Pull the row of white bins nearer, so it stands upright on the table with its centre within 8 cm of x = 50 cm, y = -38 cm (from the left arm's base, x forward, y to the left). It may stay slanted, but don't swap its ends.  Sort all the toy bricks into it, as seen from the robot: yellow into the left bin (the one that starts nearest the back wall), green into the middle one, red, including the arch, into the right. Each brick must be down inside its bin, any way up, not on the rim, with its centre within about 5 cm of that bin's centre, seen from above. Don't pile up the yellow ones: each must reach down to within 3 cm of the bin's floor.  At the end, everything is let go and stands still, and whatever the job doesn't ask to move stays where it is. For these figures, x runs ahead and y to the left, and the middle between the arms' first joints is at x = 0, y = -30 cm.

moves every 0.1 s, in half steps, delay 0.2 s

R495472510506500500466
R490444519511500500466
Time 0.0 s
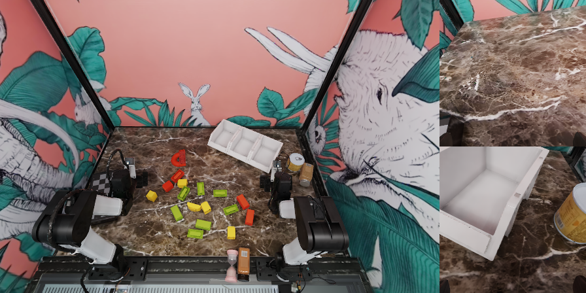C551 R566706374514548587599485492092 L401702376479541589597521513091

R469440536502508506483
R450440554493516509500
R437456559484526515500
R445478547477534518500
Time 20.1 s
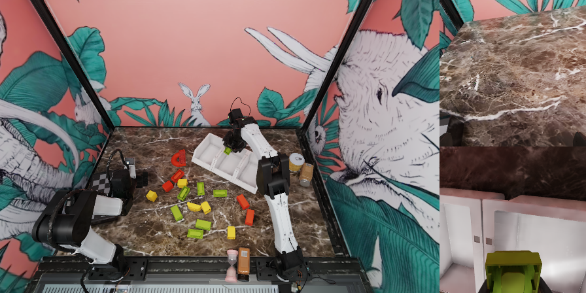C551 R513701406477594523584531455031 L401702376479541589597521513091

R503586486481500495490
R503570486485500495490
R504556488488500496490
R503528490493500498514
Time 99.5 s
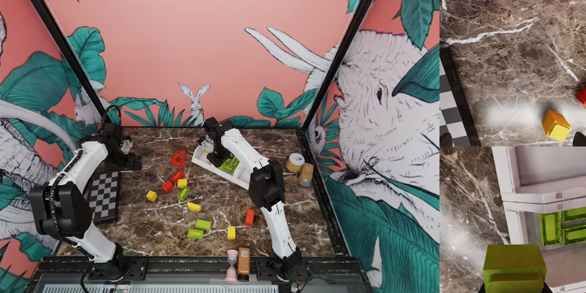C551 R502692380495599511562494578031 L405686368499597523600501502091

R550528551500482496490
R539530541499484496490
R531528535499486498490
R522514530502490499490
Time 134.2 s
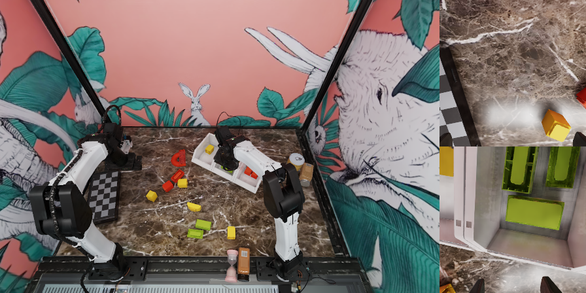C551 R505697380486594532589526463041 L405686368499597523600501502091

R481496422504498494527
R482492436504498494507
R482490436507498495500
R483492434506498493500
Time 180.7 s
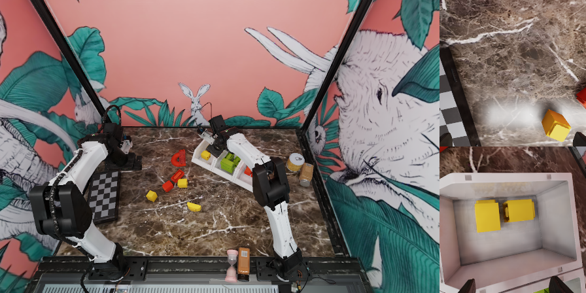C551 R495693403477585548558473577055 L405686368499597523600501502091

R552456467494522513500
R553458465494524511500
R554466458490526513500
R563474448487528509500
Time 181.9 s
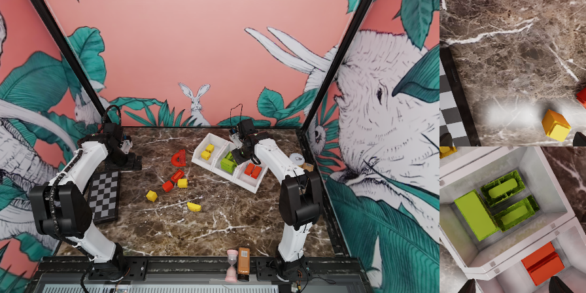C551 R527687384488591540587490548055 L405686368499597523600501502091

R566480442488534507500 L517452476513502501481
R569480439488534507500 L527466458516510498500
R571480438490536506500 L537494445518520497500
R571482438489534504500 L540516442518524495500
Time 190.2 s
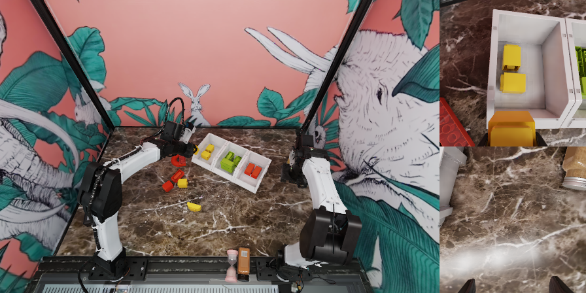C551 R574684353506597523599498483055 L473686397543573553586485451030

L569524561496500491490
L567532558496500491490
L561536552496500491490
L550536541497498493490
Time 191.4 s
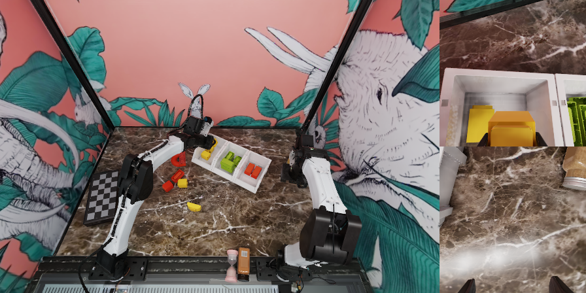C551 R574685353506597523599498483055 L494695415550569552583478449030

L514526509
L513522510
L511516513
L509512513
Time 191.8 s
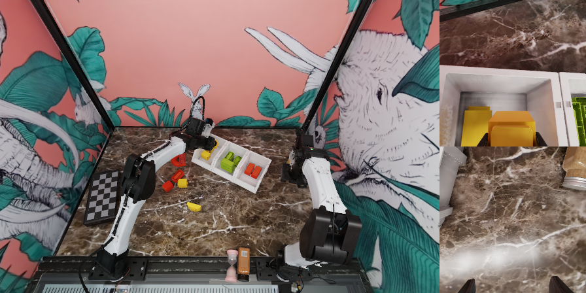C551 R574685353506597523599498483055 L495698415550570551583477450030

L509508513
L509506513
L509506513
L509508512
L509510512
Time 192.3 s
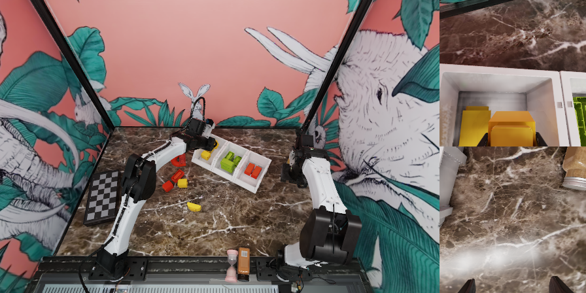C551 R574685353506597523599498483055 L495699415550570551583477450030

L509510512
L509510512
L509510512
L509510512
L509510512
L509510512
L505510509
L502506506
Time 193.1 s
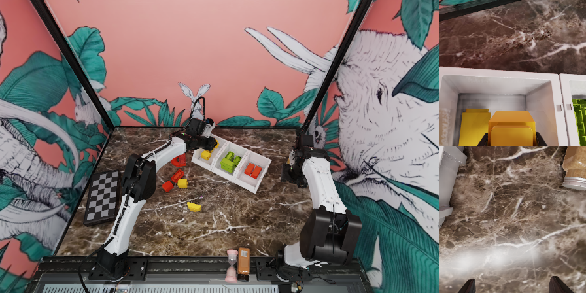C551 R574685353506597523599498483055 L496699416550570551583477450030

L500498504
L500496504
L500496504
L499496503
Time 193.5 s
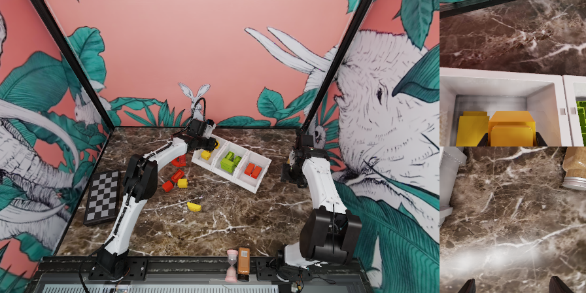C551 R574685353506597523599498483055 L496700416550569552583476450030

L499496503
L499498503
L499498503
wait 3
L501518497494500511490
L502540493487500522490
L499556487484502525490
L491574476481502529490
L481572473482502524490
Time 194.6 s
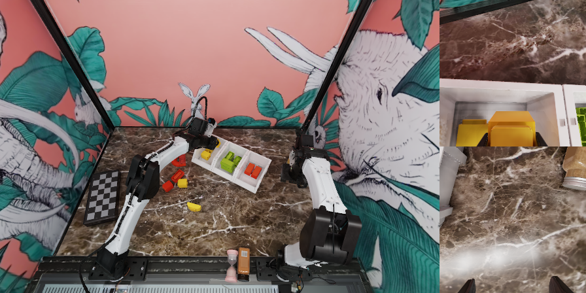C551 R574685353506597523599498483055 L498701418549570552584478451030

L479560480484500519490
L482536486491500514514
L486516492495500510510
L487508494497502508509
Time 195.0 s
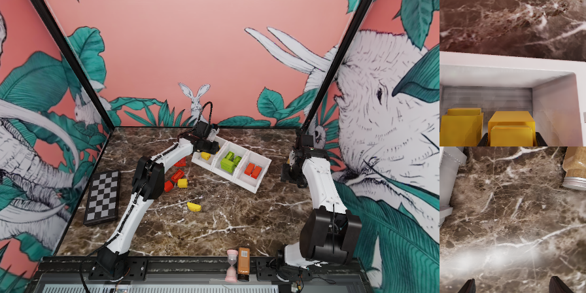C551 R574685353506597523599498483055 L498710415543578545585481452030

L491506493498502507500
L491506493498502505500
L489508494498502505500
L492458497505502502500
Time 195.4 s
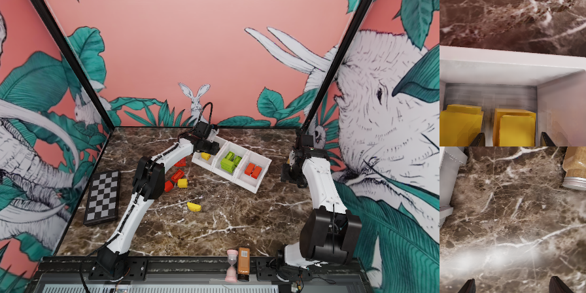C551 R574685353506597523599498483055 L497710415542579545586482452040

L494408502514502497500
L494384502518502495506
L494362502521502492506
L483344489521502492500
L469342475519502495500
L449380456511504502500
L433420442507506506500
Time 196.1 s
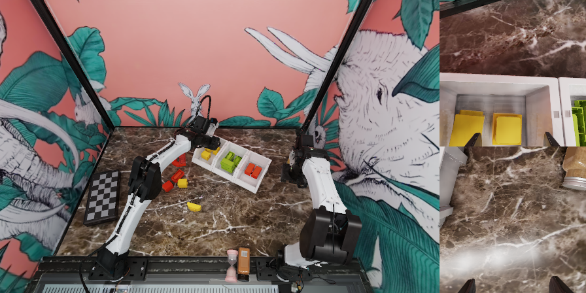C551 R574685353506597523599498483055 L497696415545574550585482451046

L428454440504508509500
L421476440502508512509
L421480445504508511509
L425478443506510510505
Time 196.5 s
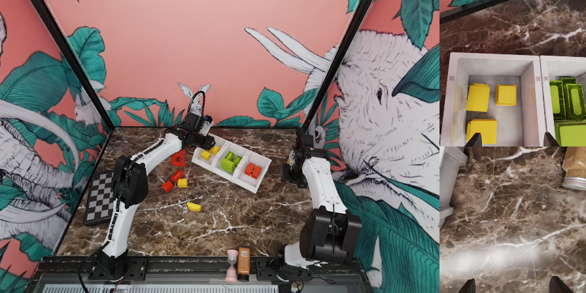C551 R574685353506597523599498483055 L488688405544575549584485448050

L426472443505512509500
L427472445507512508500
L429476444505512509500
L428484440506514510500
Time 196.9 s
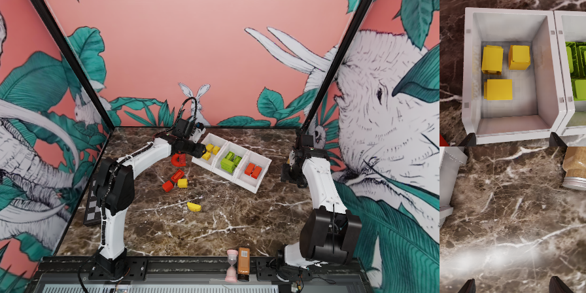C551 R574685353506597523599498483055 L479690397541579546583489446054

L429488437504514511500
L428492436504514511500
L428492436504514511500
L428496436502516510500
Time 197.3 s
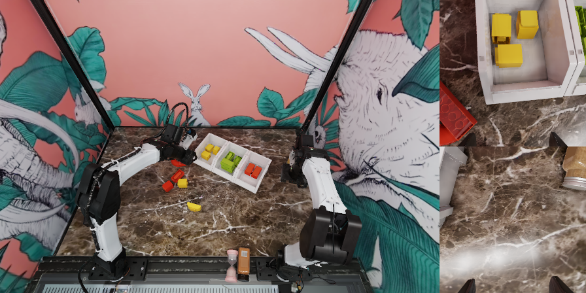C551 R574685353506597523599498483055 L468691387538581544581493442054

L429498437502516510500
L427502434502516510500
L428508429500516511500
L431510428498516511500
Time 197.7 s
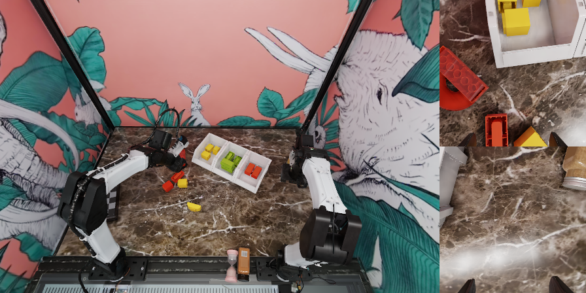C551 R574685353506597523599498483055 L457692379536583542578497438054

L432512430498516511500
L437516430497514510500
L442518432497514508500
L454516441496512506500
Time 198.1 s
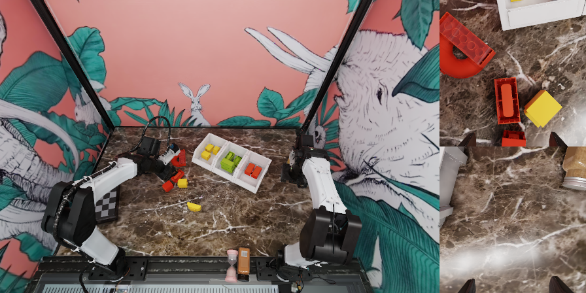C551 R574685353506597523599498483055 L447695370534585540575501434054

L470508456497510503500
L479512461495510504500
L484516463494508502500
L482520464493506503500
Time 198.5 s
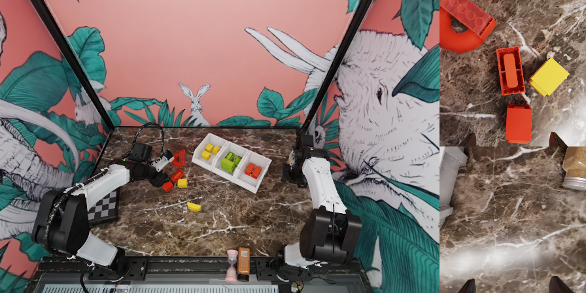C551 R574685353506597523599498483055 L441698365532586538573503432054

L483518466493506503500
L485512472494506502500
L485514472494504502500
L484516470494504500500
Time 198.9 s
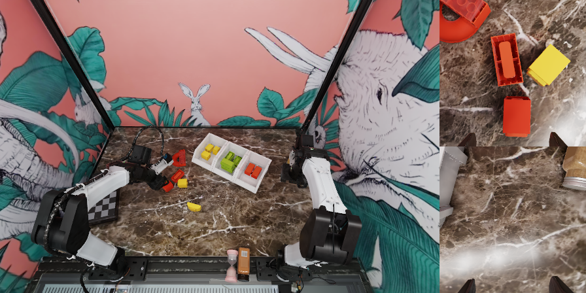C551 R574685353506597523599498483055 L439701363532588536571503430054

L484518470494504500500
L488512475496504500500
L492506479
L495502481
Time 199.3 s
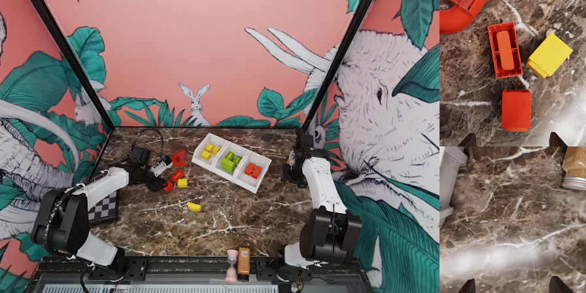C551 R574685353506597523599498483055 L438703361531589534571502429054

L495502481
L495502481
L494502479
L494502479
L494502479
L494502479
L494502479
L494500483
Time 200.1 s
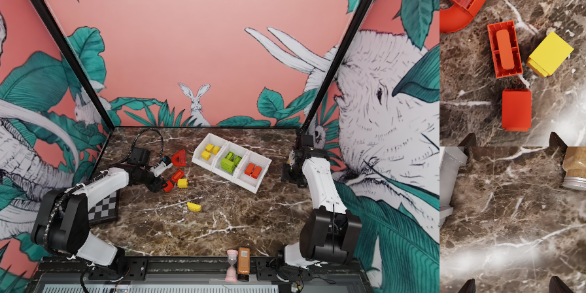C551 R574685353506597523599498483055 L438703361531589534570503429054

L496496489
L499498492
L499500492
L499500492
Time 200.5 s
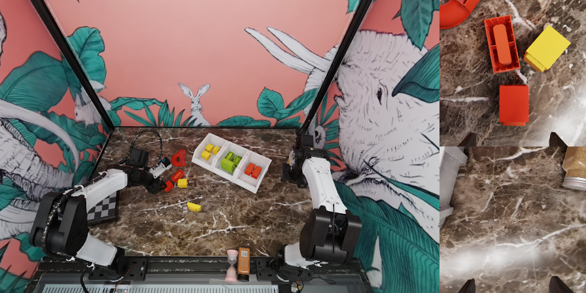C551 R574685353506597523599498483055 L437703360532589534570502428054

L499502492
L499500492
L499500492
L499500492
L499500492
L499500492
L499500492
L498500494
L499502496
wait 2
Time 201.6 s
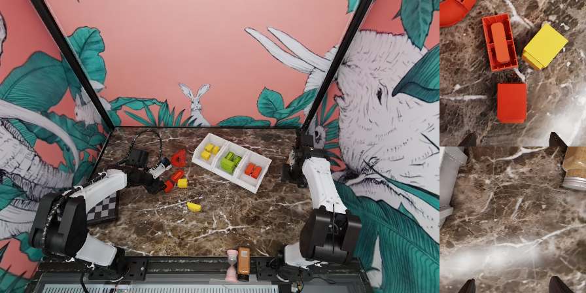C551 R574685353506597523599498483055 L437703359532589533570501428054

hold
L509524512498500501500
L517548521496502501500
L524566529494502502500
L527576530495502504500
L526558529
L522544528503498501500
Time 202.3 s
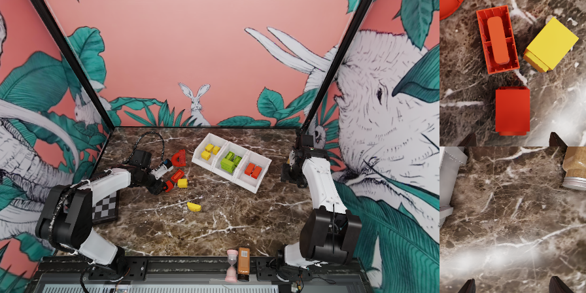C551 R574685353506597523599498483055 L438710360532590529569499427054

L513528523503496501460
L508520516501496502460
L504514511501496504465
L505516507499496503470
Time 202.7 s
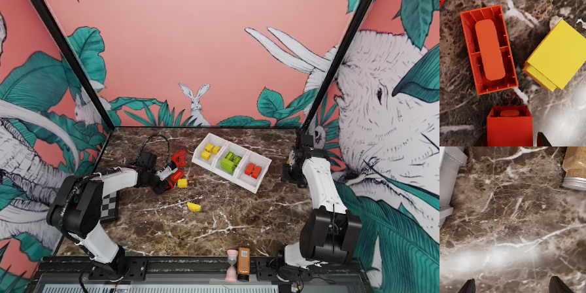C551 R574685353506597523599498483055 L441715363533590529568499427033

L505516507499498503470
L502516506497498503470
L505486507501496502490
L506456510506496500490
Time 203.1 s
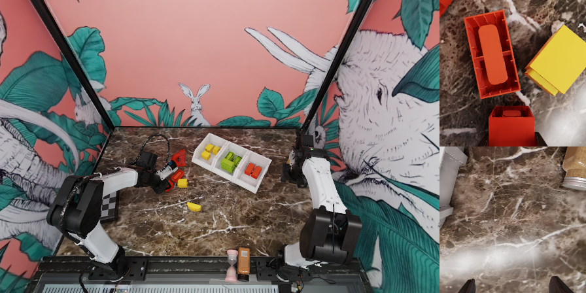C551 R574685353506597523599498483055 L441715363532590530568499427030

L519416510506494498490
L535378514507492497490
L569372518505488496490
L590390510499486496490
L590428500492484497490
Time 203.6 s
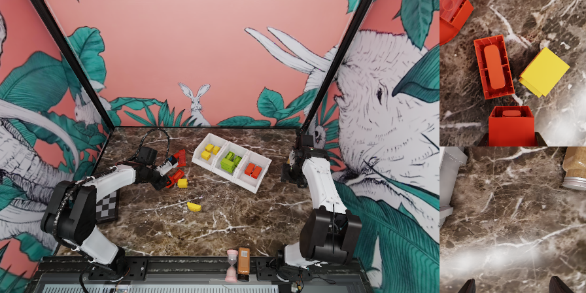C551 R574685353506597523599498483055 L446700365535587534569501427030

L578454498490482497490
L568470504491480499490
L571480511494480500490
L579482515496482500490
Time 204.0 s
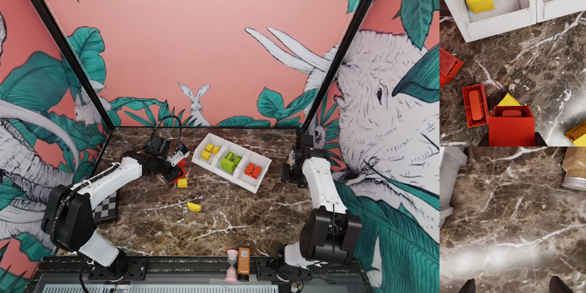C551 R574685353506597523599498483055 L460688365537586535570498428030

L582480518499482498490
L584482519500482496490
L585486521500480496490
L588490522500480496490
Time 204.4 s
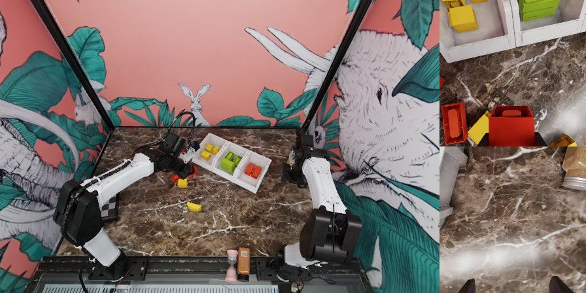C551 R574685353506597523599498483055 L473684365538586535573496431030

L590496523501482497490
L590498523501482497490
L590500523503482497490
L590506521502482495490
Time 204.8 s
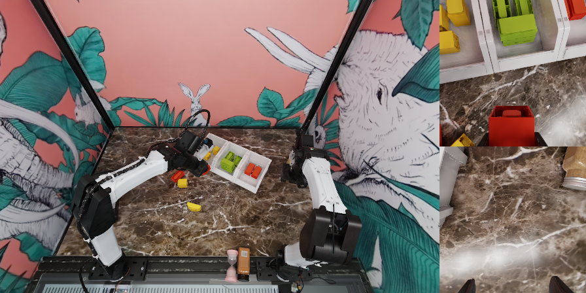C551 R574685353506597523599498483055 L488681366539585536575493434030

L591510520502482495490
L592512522502482495490
L595518523503482497490
L594522522503484497490
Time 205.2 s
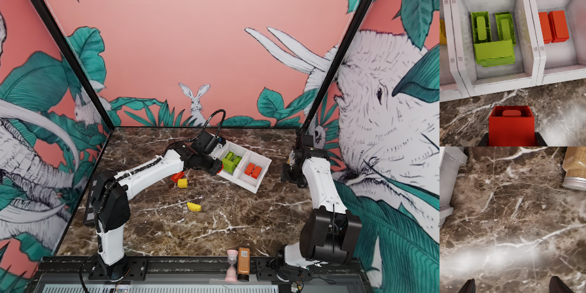C551 R574685353506597523599498483055 L502681368540583538577491437030

L591526519503484497490
L588536517503484497490
L586542518503484497490
L587546520503484497490
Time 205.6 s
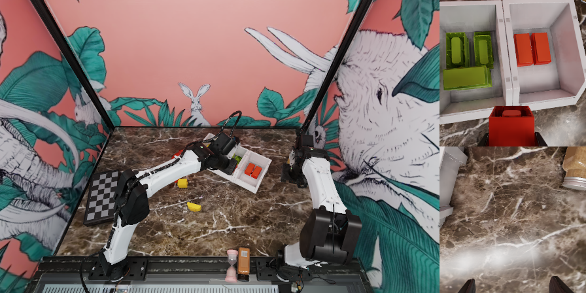C551 R574685353506597523599498483055 L517683370542582540579488440030

L578556519503484497490
L565560518503486497490
L551558515502486499490
L548548518503488497490
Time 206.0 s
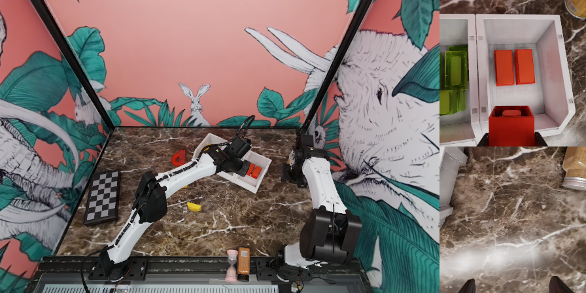C551 R574685353506597523599498483055 L530689371543581541581486443030

L541534516505488496490
L530534510506490498490
L523536508504492500490
L521536509504492500490
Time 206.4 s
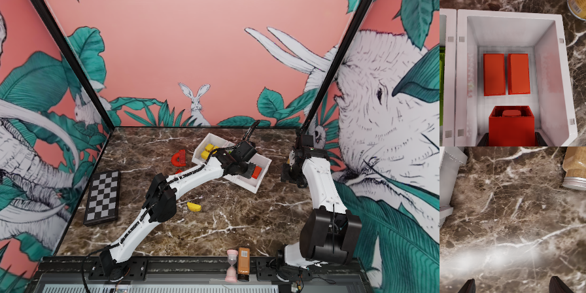C551 R574685353506597523599498483055 L536695373542580542583485446031

L521536511504492500490
L521536509504492500490
L523532508506492500490
L523530508506494498490
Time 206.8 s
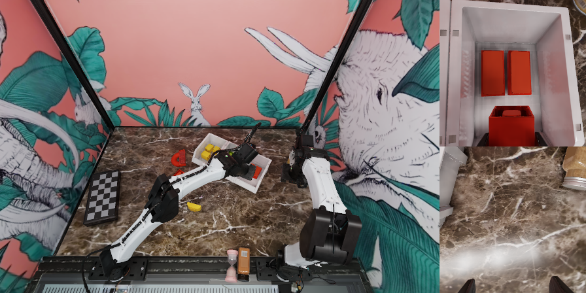C551 R574685353506597523599498483055 L536698373541581541583485447031

L521526509506494498490
L519522510506494498490
L518520508506494498490
L518518508506494498490
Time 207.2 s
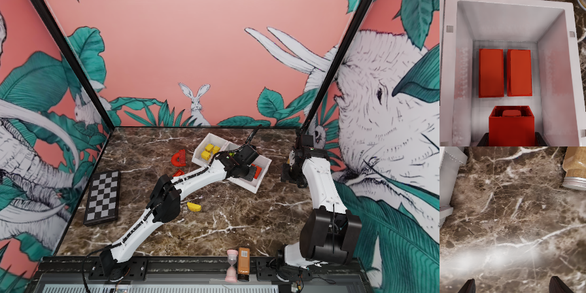C551 R574685353506597523599498483055 L537700373541581542584485447031

L518516508506494498490
L516518509506494500490
L516518509506494500490
L516518507506494500490
L516518507506494500490
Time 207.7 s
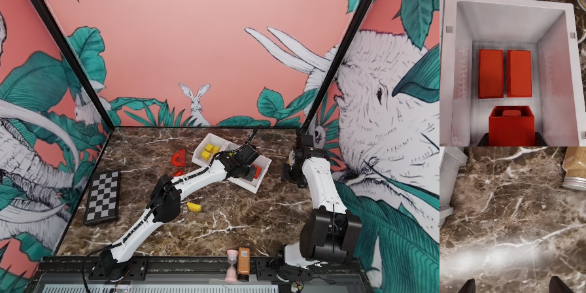C551 R574685353506597523599498483055 L537700373541581542584485448031

L516518507506496500490
L516518507506496500490
L516518507506496500490
L516518507506496500490
L516518507506496500490
L513516506504496500490
L508508503
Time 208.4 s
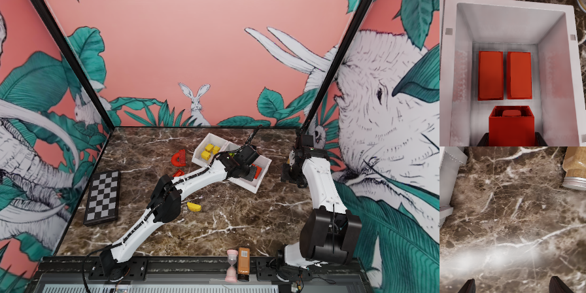C551 R574685353506597523599498483055 L538701373541581543584485448031

L504498505
L502492506
L502492506
L500496504
